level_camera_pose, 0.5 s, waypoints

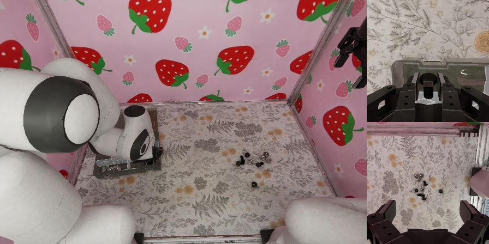R 429 347 445, 0 100 0, 3 0 -100, 85. L -170 809 454, 0 100 -1, -99 0 -15, 23. Camera 866, -2 77 64, 100 2 0
R607587361500600500503500400085 L458702363500600499401500485023

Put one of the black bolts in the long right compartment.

L458705364500600500401500485038
